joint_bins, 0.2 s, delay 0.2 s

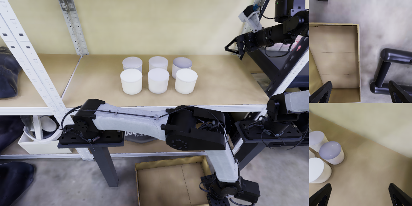R joints 2 54 40 -26 -24 -19, 290 -232 669, 68 43 -60, 53 -85 0, 93. L joints -109 171 111 -28 0 -23, -148 -130 222, -1 -4 -100, -100 -8 1, 94. Camera -314 133 970, 69 -6 -72, -5 -100 3

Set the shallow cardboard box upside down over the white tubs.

128 128 128 128 128 128 255 128 128 128 128 128 129 255
